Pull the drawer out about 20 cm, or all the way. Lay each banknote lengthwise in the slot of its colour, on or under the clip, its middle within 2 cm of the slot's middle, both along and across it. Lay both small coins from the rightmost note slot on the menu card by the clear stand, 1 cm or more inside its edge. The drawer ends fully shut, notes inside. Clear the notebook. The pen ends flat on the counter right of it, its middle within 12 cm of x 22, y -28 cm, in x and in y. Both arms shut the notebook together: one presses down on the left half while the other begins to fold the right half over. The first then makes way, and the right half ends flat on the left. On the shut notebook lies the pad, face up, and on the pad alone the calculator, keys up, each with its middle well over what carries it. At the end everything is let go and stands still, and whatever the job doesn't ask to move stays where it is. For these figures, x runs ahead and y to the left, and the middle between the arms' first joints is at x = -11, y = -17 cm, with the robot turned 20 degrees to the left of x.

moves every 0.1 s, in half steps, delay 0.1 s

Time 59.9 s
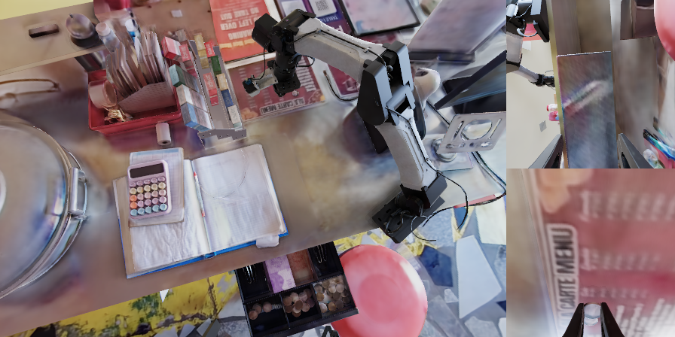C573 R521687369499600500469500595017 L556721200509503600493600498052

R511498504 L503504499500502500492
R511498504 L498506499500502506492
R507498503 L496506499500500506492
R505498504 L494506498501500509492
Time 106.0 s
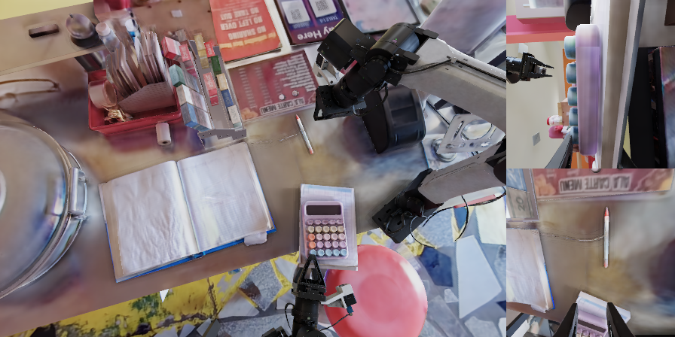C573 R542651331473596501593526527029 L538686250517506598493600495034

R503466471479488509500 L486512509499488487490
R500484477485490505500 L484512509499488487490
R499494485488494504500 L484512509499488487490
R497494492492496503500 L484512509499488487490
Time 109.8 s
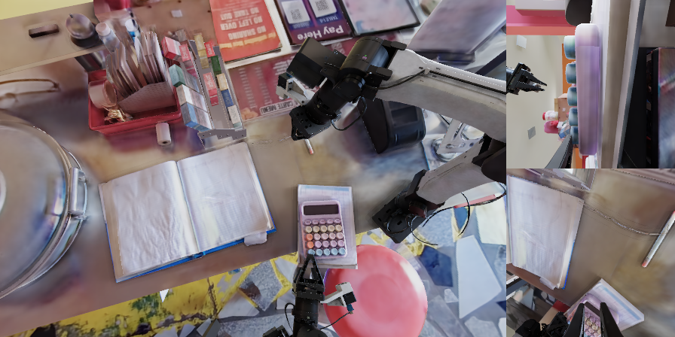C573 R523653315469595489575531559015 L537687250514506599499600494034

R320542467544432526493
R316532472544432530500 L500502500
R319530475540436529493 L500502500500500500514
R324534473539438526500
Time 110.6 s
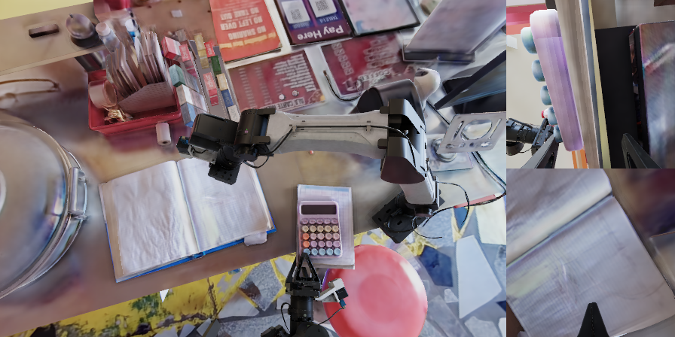C573 R474673301461592496519513597000 L533693250507512599488599489063

R372546476525460514500 L530468488509510478500
R397550477520466510500 L529464479508510475500
R444552483514478503500 L526466450505510476500
R469550490510486502500 L518466426502510477500
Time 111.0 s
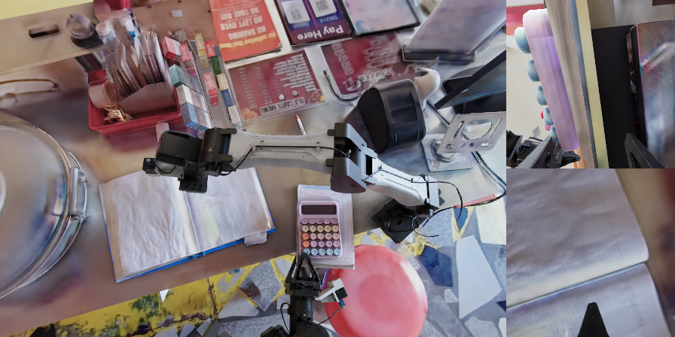C573 R453681297455589497500504600000 L532693250507512599488599489068

R489542496506494500500 L519466402500510478500
R488536498506496502500 L524466394498512478500
R487536495 L523442408494510470500
R487536495 L518406426494506461500
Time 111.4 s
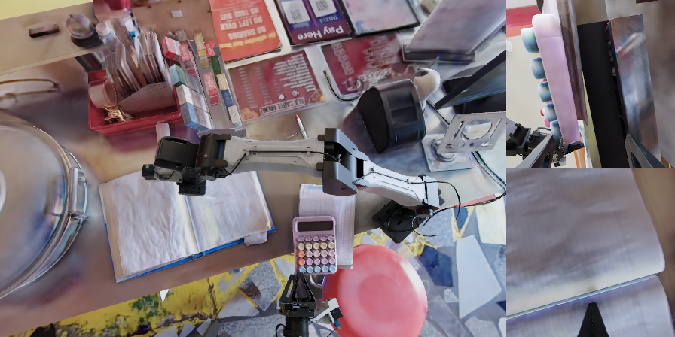C573 R452686297456590497497502600000 L528697236507517598481597484068

R491530495 L512354458492498443500
R498526495 L511322476491494430500
R507518494 L490334498484488421491
R521510495 L469362509478484419491
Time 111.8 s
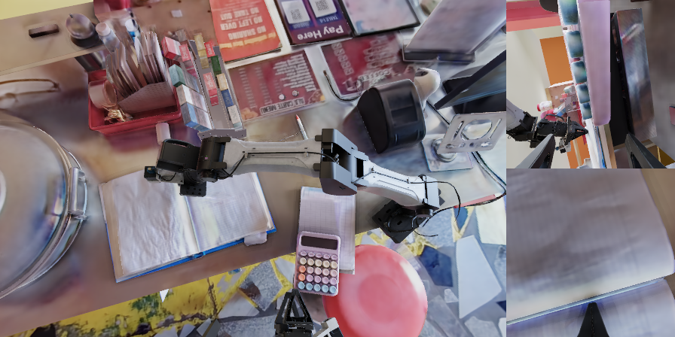C573 R452689297455589498497501600000 L524682229504524597489597477066

R534510496 L436406533470476411480
R542508497 L417434547467470403484
R548510499500498494500 L411446558464466394476
R549512500501498492500 L419444561466466388484
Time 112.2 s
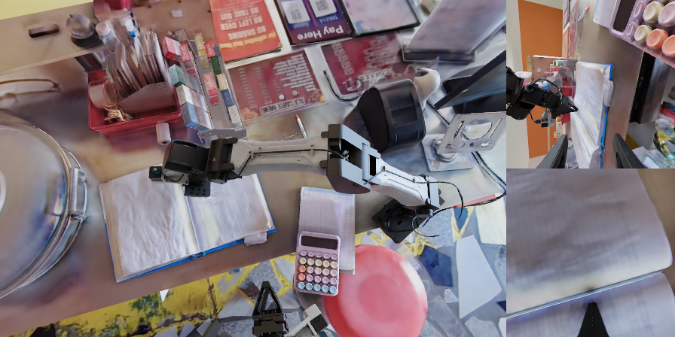C573 R455689297451587498496500600000 L505670235492537593522591466041

R543512500500498494500 L429440561469466385476
R534512500502496494500 L438438562474468385484
R523504500 L447436565479468387479
R514498501 L453430572487466390486
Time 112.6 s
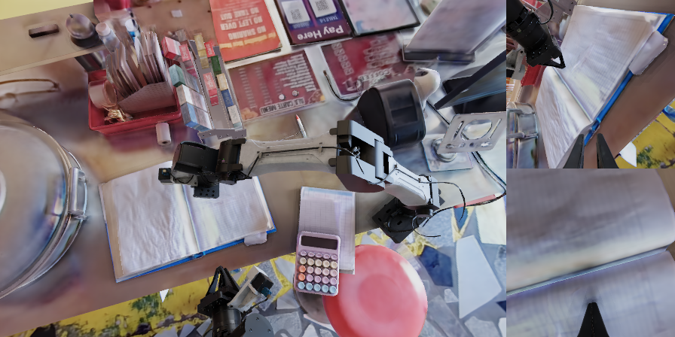C573 R460689296453588498496500600000 L479670244481560578564567463008

R512472502 L457434573493464396500
R510448502500500496500 L457438573496462404500
R537430497489518496514 L455448573499460414500
R558416495479536498510 L451460576502458422500
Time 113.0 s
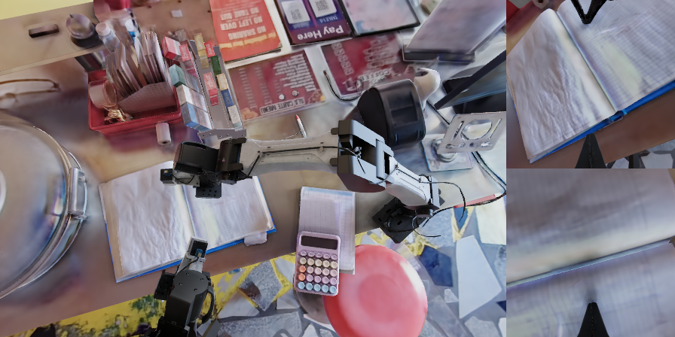C573 R462689296456590497496501600001 L458671249483579559592534482000

R589410492463560501521 L465478574506468434500
R605412489454578503513 L477488575513476445500
R612422488447588505522 L506490578524490460500
R608432488444594506515 L521490583533500470500
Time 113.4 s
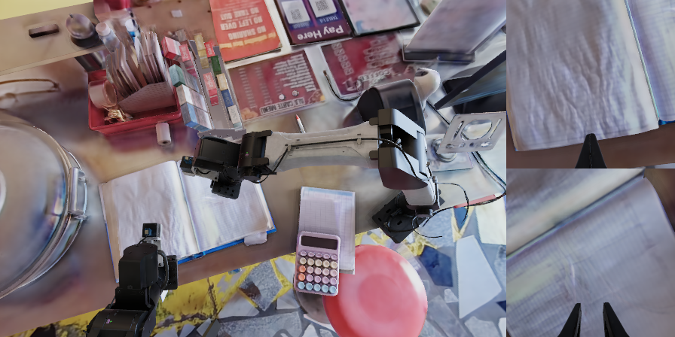C573 R480680294461592495523515596026 L443679250487590541599512505000

R600444485443594508520 L533472588541506477500
R594454485445592509512 L533464588546508481500
R589474485448586508506 L531450585545508483500
R585490486452582507500 L531442585544508485500
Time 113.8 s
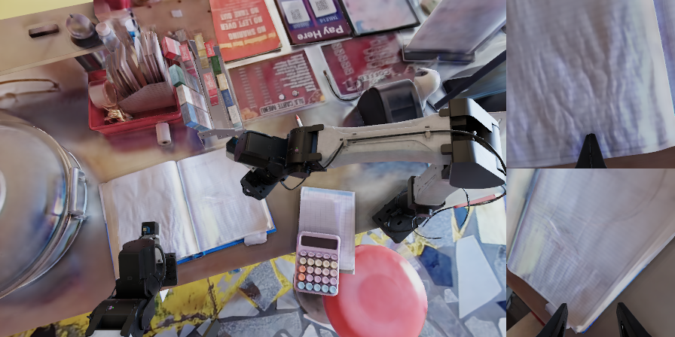C573 R501675292461592491562534570049 L443686250490592539599507508000

R572504487458572508500 L530442582544508487500
R560510489462564509500 L532442577542508486500
R533502493472548513500 L531442574541508488500
R511494498480536514500 L532442572539508487500
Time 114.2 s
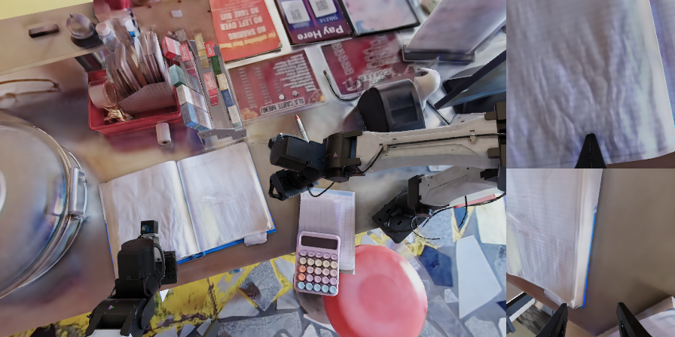C573 R518679289460591487583542537049 L443686252491591541599506508000

R489482500488522515500 L529444569539508489500
R481480504494512515500 L521446562533506491500
R481480504498506512500 L515450555530504494500
R483482504498504510500 L511456545527502497500
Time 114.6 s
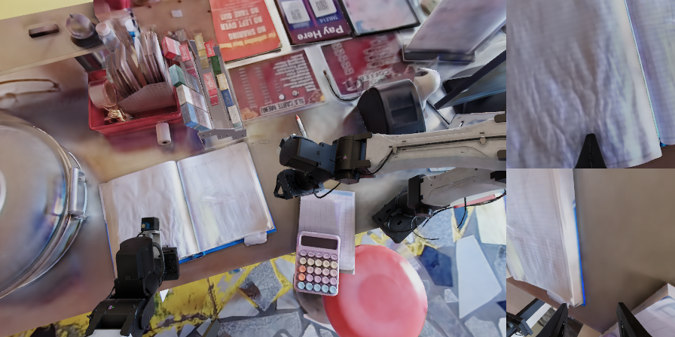C573 R520680289457589486586545525049 L445684255496588547600501506000

R486484503498502510500 L506460539522500500500
R486484503500502511500 L502470529517500500500
R489484502501500509500 L499482519508500501500
R491488501 L496490509
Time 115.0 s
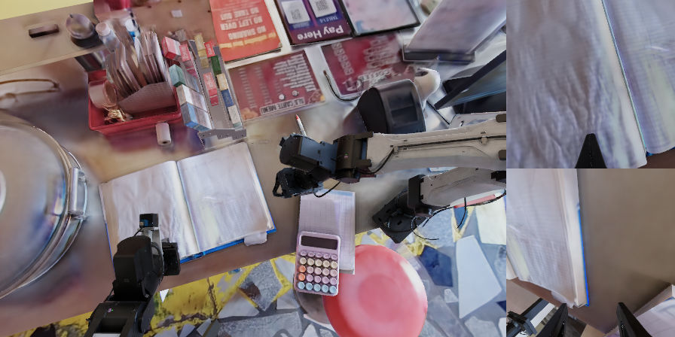C573 R519678289455588486585547523049 L446680259498584554600499505000

R496496500 L498494506
hold
L496502499
L497504497
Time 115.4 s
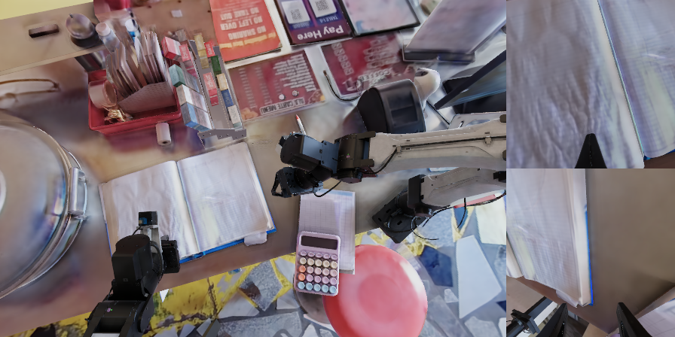C573 R518677289453587487584549523049 L446678261498583556600499505000

L497504497
L497504497
L497504497
L497504497
L499504497
L501504498
L501504498
R496502509 L507498494
R493502519499500502500 L512492492
R483506545497498507481 L533464481
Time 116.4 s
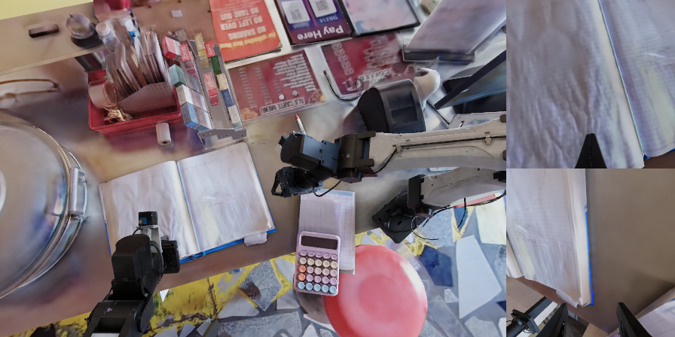C573 R518677290453587487584549523049 L446679260498583555600499505000

R472508566496496511481 L556436472
R458508591495492518469 L584416460509500499514
R450506601496488522479 L599416448511498500508
R445510599498486523479 L621450427515498499521
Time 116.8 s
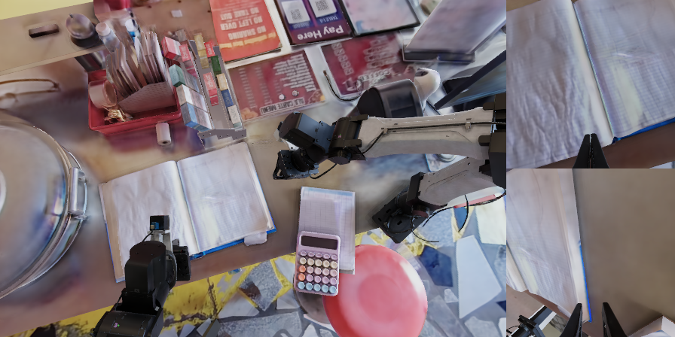C573 R516680303450585486583552519015 L457669257500581558600499501006

R443516592498484521489 L632482414522498500514
R444524577501484515500 L637510405525498501529
R448530568500486511500 L635518411530496499520
R460524549501488509500 L631514426536492497522
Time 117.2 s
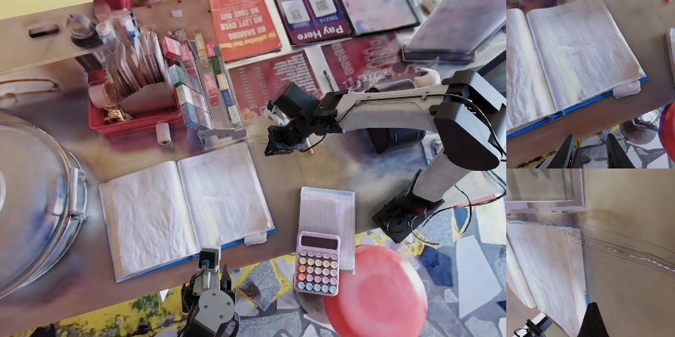C573 R509684319444581483579558520000 L484664242507576565599500489038

R470518533500490506500 L630512437539488494512
R482508514500492504500 L624526441536484495507
R488502504499494504500 L619540441532482495500
R493502497 L619538443531482493500
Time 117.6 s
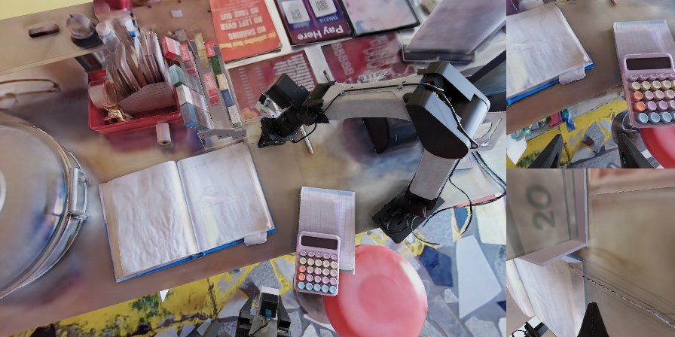C573 R505687325443580482577560523000 L510669228511566574598503482055

R495504496 L625528448533482487500
R495504496 L610532461529482486500
R496504499 L590544473525484490500
R496504499 L551554496517484494500
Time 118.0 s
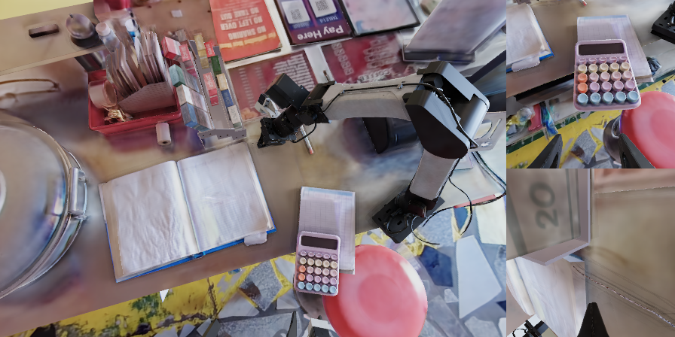C573 R504687325443580481576560524000 L533676217513557581598503482055

L527556513515486495500
L506542517512488496500
L501526513510490497500
L498510512509492499500
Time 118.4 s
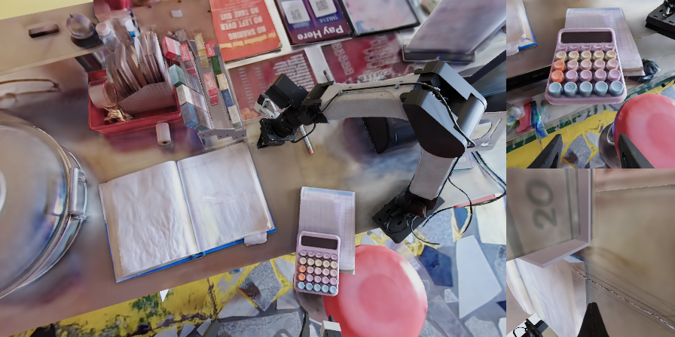C573 R504688325443580480576561524000 L539685216511554583599502485055

L496504511507492498500
L490508509506494502500
L486512508505494504500
L484512507507494505500
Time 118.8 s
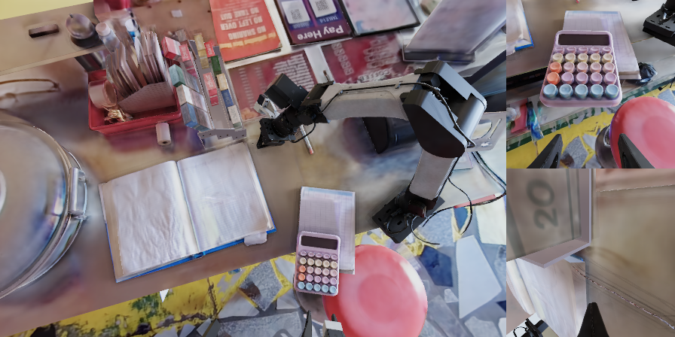C573 R504688325443580480576561524000 L541684216512553584599499486055

L484512507507494505500
L486512508505494504500
L488510504503496503500
L490506503
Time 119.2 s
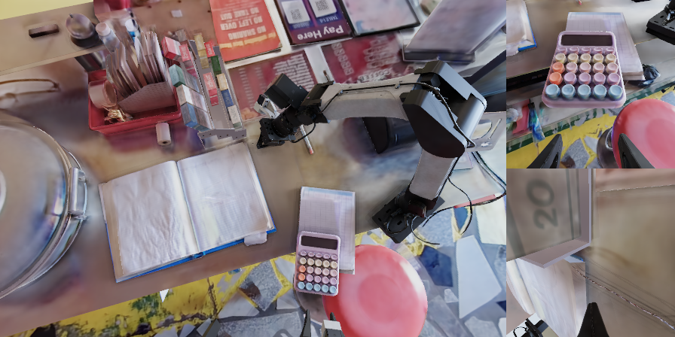C573 R504688325443580480576561524000 L540685217510551585599500488055

L493502502
L494504500
L494504498
L494504498
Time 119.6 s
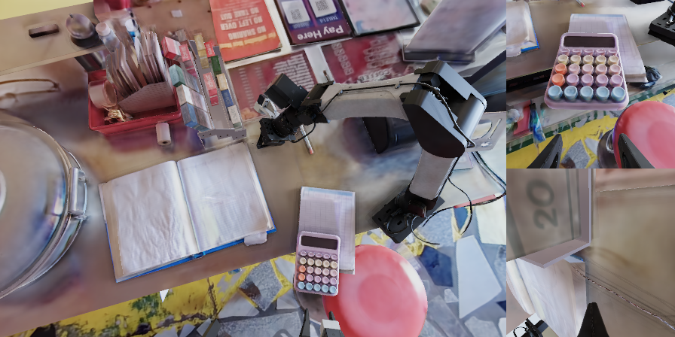C573 R504688325443580480576561524000 L539685218509550586599500489055

L496504499
hold
hold
hold
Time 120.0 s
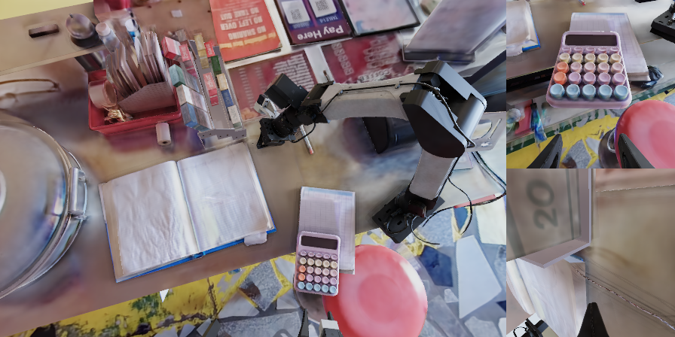C573 R504688325443580480576561524000 L539686218509550586599501489055

hold
L501500503
R501502498 L500502504
R502514494 L499510514500502500506
R506528490 L500516523500504500507
R506536490 L501520530499506502507
R510540491 L507520531497506501500
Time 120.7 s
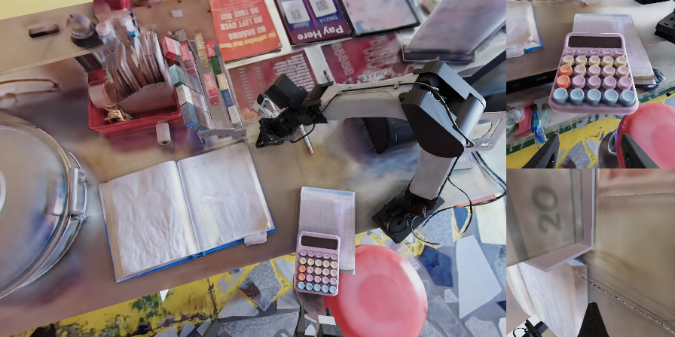C573 R503688325442579481575561524000 L537687220508550586600501490062

R504530506 L515514527497508501500
R499518519 L520510527496508499500
R495508530 L525506529496508499500
R489500539 L531502536496508499500
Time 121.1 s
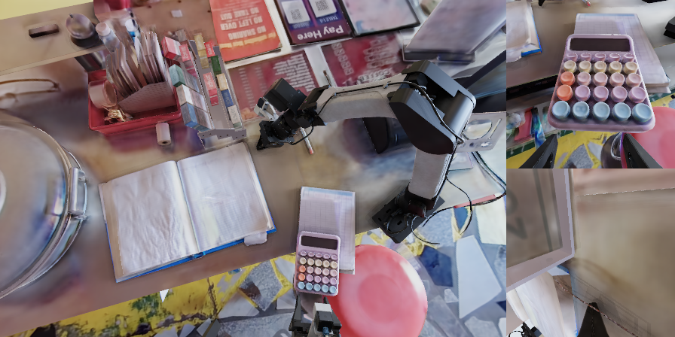C573 R503693327442579481576561524000 L537689226507550586600502491064

R491500535 L537498542498508499500
R495504528 L542492546499508497500
R498506523495496496500 L544490547500508496500
R499506519495496496500 L545492545498508495500
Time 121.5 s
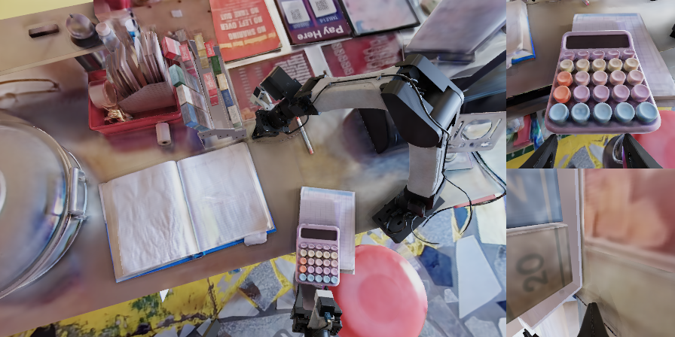C573 R500692335441579483575562524000 L538690232507551586599503490064

R503506510495498496500 L545492545498508495500
R506504500495498496500 L545492545498508495500
R512492485495498496500 L543492544500508496500
R515478478495496496500 L542492542500508496500
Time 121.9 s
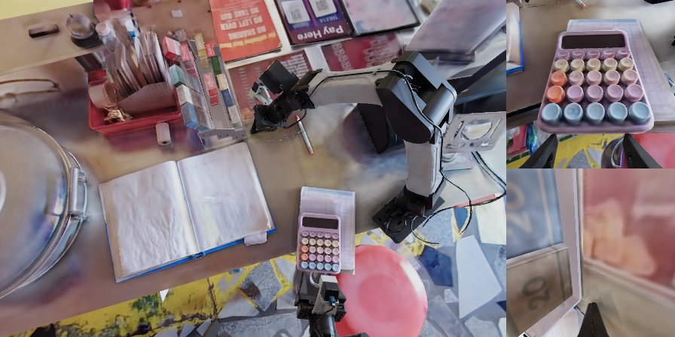C573 R499693338441579483575561524000 L541690239507551586599503490064

R521460463495498496514 L537492532500508496500
R524442449497498497506 L532492523500508496500
R525436418500498496511 L526490506500506496500
R524442389501498492506 L524488494498506495500
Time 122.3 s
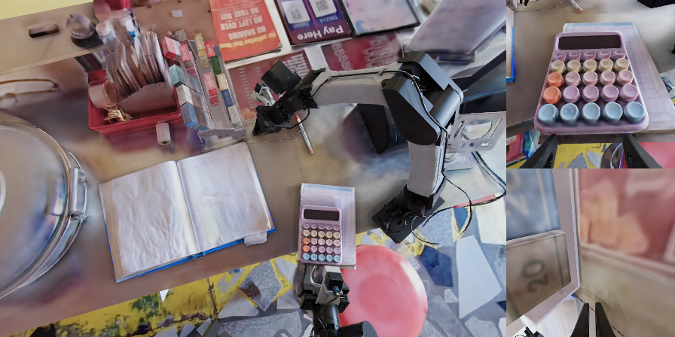C573 R502689335442580482576561523007 L543690243507551586599503490064

R525460370501500487518 L519478477498506495500
R528472372502502484512 L514468463498506495500
R531476381503506482517 L501430460498504495500
R533474388504508484512 L489390457500504494500
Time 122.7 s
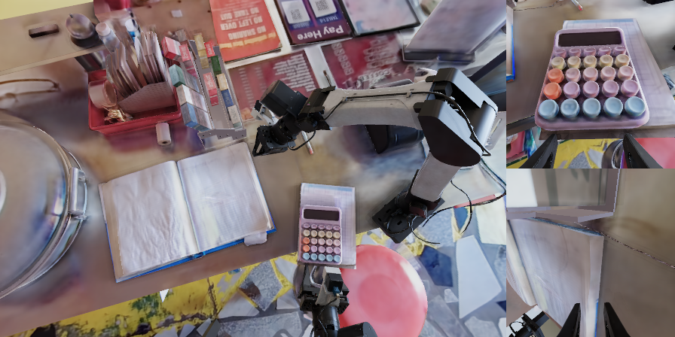C573 R503683315446582480577558528027 L543690241507552585599505489064

R532476395504510484518 L457366477499502491493
R535478400504510484512 L426368493497500490493
R531484426503512486509 L377410508491498496481
R530490445505512487500 L343446523485496501485
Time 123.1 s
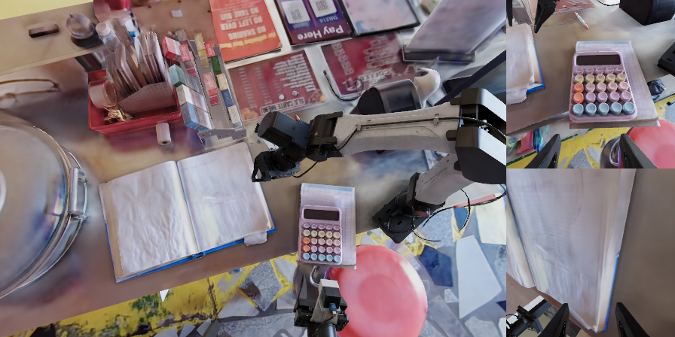C573 R505679297450584480579554530047 L535673238509551585599501490054

R527496474504512489500 L326466529480498503477
R525500490504512491500 L331468527478502502485
R524500499503508493500 L342462525479508498478
R522498500502506494500 L349462523480512497485
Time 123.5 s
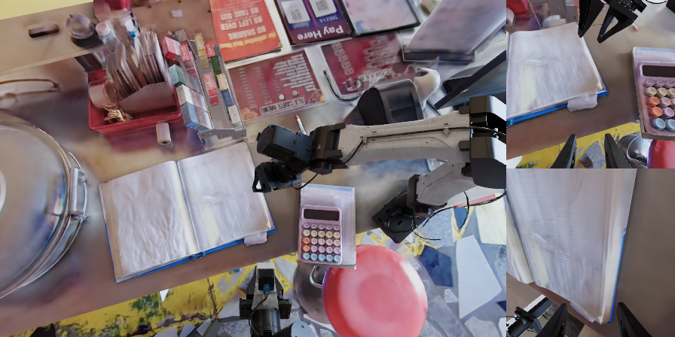C573 R506678292452586482581551528049 L502667244499559581600502500025

R522498498502504494500 L356474524477514498478
R520498497501504496500 L363486522475514499486
R518496498 L375504523473516498500
R510498497 L382514521471518497500
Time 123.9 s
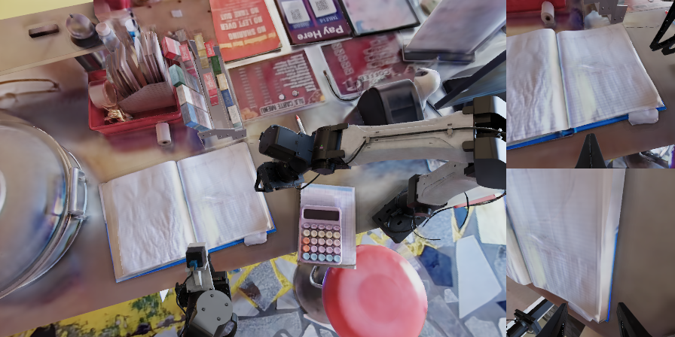C573 R508678292453587483582550527049 L472663251493567574600501508000

R505500498 L393518527470518495500
L400516536472516494500
L419524544478518491500
L434530539481518493500
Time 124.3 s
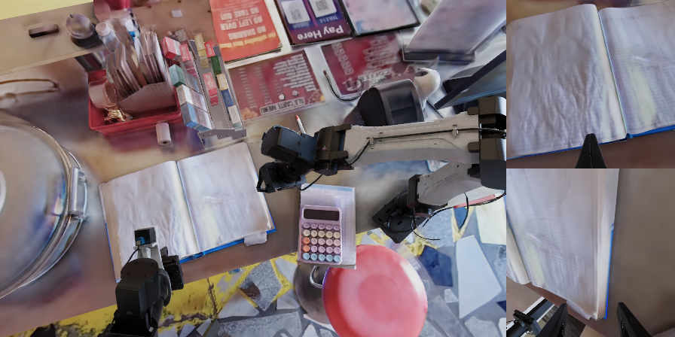C573 R509678292454587484583549527049 L447669254490579560599502513000

L464538531490518492500
L488536530498518493500
L508518529507518494500
L514502529513516494500
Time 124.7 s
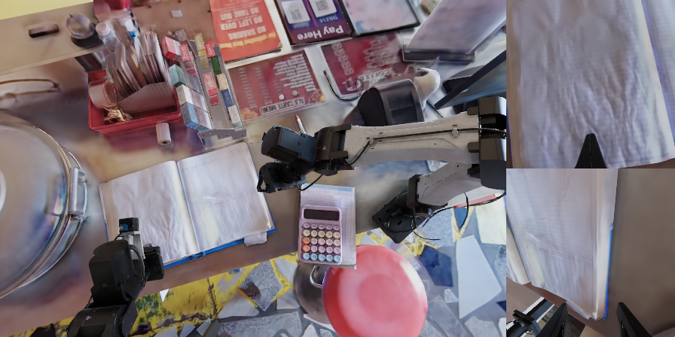C573 R509678292454587484583549527049 L436679256492586551599502512000

L517492524512514496500
L514488518510510495500
L512488518508508495500
L513488516508508495500
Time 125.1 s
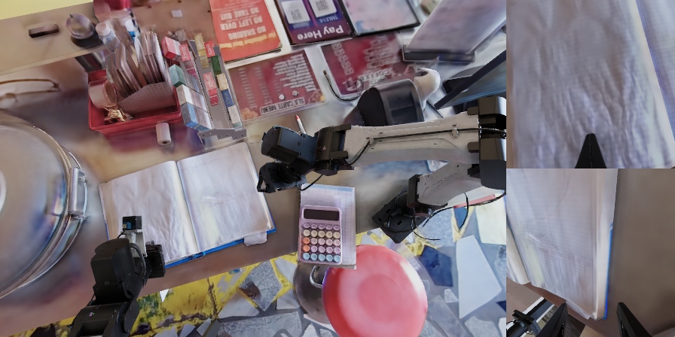C573 R509678292454587484583549527049 L437680257494585553600502509000

L514490514508508495500
L514490514507508494500
L513492511506508496500
L510494508503506497500
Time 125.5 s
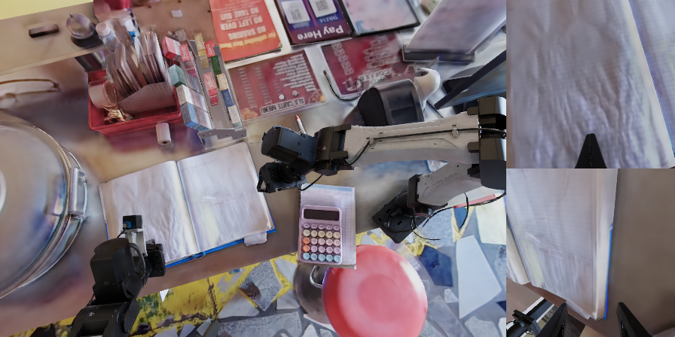C573 R509678292454587484583549527049 L438680258496584554600501507000

L504494506
L500496504
L499496504
L499496504
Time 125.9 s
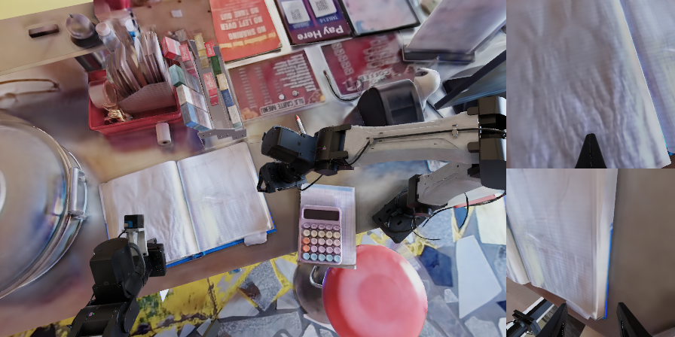C573 R509678292454587484583549527049 L439679259498583555600499505000

L499496504
L499496504
L499496502
L499496504
L499496504
L499496502
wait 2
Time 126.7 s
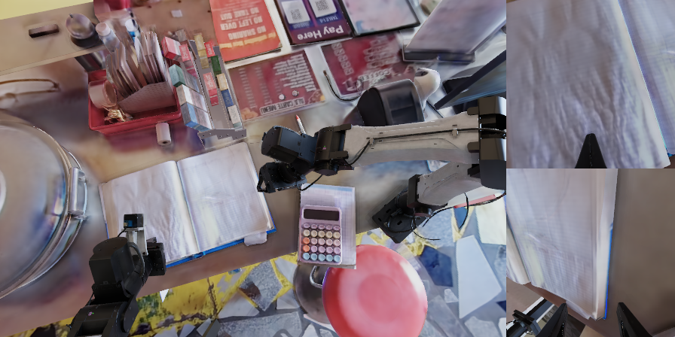C573 R509678292454587484583549527049 L439679260498583556600499505000

hold
R496504499 L499504497
R494510498 L499508497
R487534495 L500518496
R479560492 L498530493
R479574492 L497542490
R481578495 L498552484
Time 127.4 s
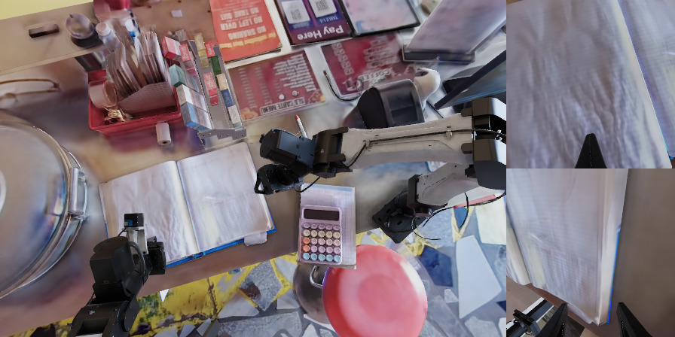C573 R507681291452586483582551528049 L438680260498583556600499505000

R486556499 L499544485
R484534502 L498528489
R481522499 L503514497
R480520497 L508512497
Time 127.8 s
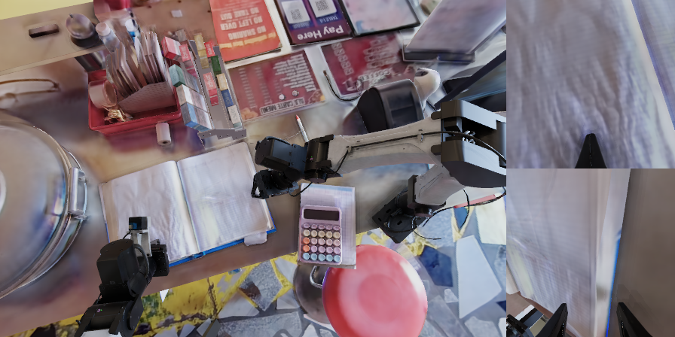C573 R505687290452586483582551528049 L438685259498583555600499505000

R476522495500504494500 L510514495
R472516495500504496500 L509514493
R472510500 L510514491
R480512501501504496500 L508514490
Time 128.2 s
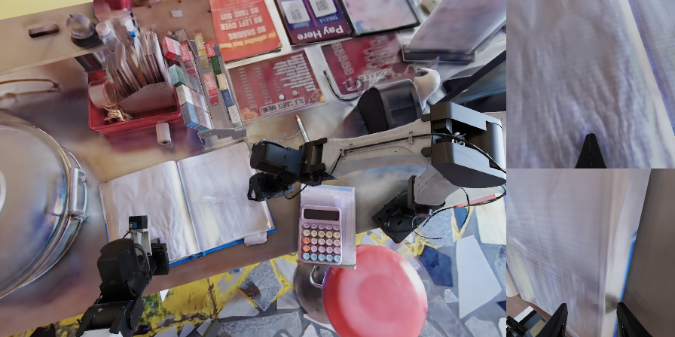C573 R502688289452586483582551528049 L439685260498583556600499505000

R488514504501504496500 L505514491
R492516503500504494500 L505514491
R492514503500504496500 L505514491
R492514503500504496500 L504512489
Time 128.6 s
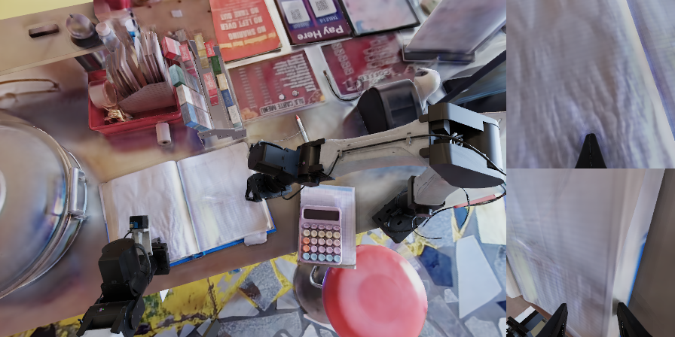C573 R501688288452586483581551528049 L439685260498583556600499505000

R494514504500504496500 L504510491
R495512502 L502506494
R497506501 L501506492
R497504501 L501506492
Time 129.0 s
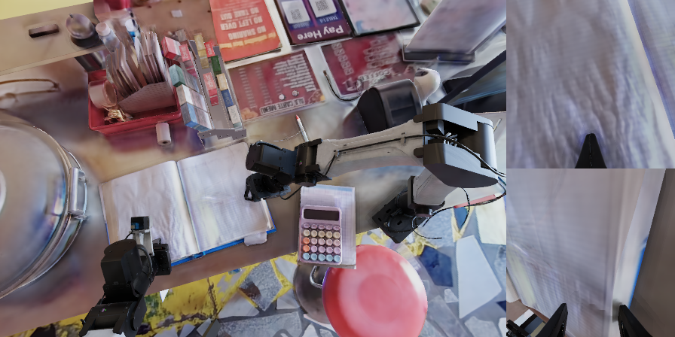C573 R500689289453587484583550527049 L439685259497582557600499505000

R497504501 L501506492
L501506492
L501506492
L500506494
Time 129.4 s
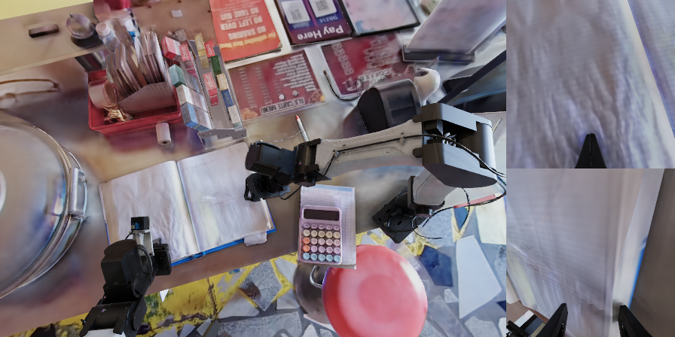C573 R500689289454587484583549527049 L439685259497582557600499505000

L500506494
L500506494
L500506494
L500506494
R497500501 L500506494
R492494499 L503510493
R486486497 L505514493
R486468497 L505516491
R484450496 L507520492
R484430496 L505520491
